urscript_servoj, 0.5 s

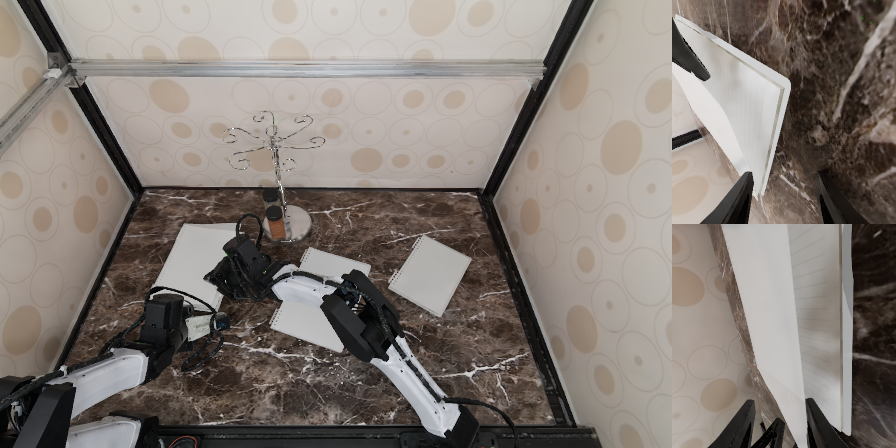R joints 52 142 109 -4 -17 80, 369 234 60, 25 78 -58, -23 -53 -81, 39. L joints -10 70 16 8 -12 77, 286 291 28, 68 10 -72, -72 -10 -69, 49. Camera -124 -57 886, 64 -2 -77, -1 -100 1
servoj([0.9006, 2.4765, 1.8990, -0.0770, -0.2951, 1.4014]) # right
rq_move(152) # right
servoj([-0.1663, 1.2294, 0.2740, 0.1322, -0.2101, 1.3516]) # left
rq_move(125) # left

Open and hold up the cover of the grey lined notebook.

servoj([0.9183, 2.4802, 2.0131, -0.0502, -0.2928, 1.4293]) # right
rq_move(149) # right
servoj([-0.2889, 1.1727, 0.3271, -0.0162, -0.2866, 1.2614]) # left
rq_move(122) # left
